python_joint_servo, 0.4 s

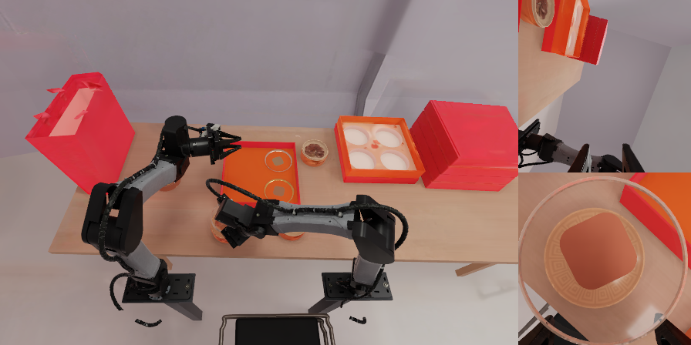R joints 72 102 74 -40 13 27, 161 67 91, 33 27 -90, 68 -74 3, 80. L joints -13 93 58 26 65 -98, 364 69 269, 20 -98 -6, 28 -1 96, 27. Camera -177 27 909, 56 -3 -83, -1 -100 3
right.servo_j([1.263, 1.788, 1.292, -0.698, 0.230, 0.468])
right.gripper.move(0.080)
left.servo_j([-0.225, 1.615, 1.007, 0.453, 1.142, -1.704])
left.gripper.move(0.027)

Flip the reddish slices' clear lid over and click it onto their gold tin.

right.servo_j([1.270, 1.846, 1.289, -0.662, 0.230, 0.476])
right.gripper.move(0.075)
left.gripper.move(0.028)
